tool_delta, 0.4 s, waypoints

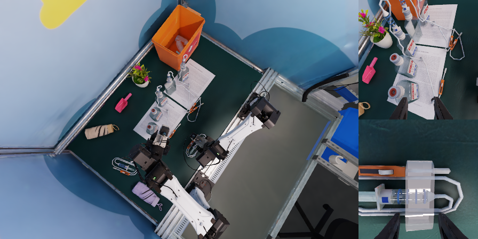R 145 918 11, -15 98 14, 61 -2 79, 48. L -85 710 60, 9 65 76, 93 21 -29, 36. Camera 941, 0 98 18, 100 0 0

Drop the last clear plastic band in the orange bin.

R500498508502500501473 L499501501500500500501
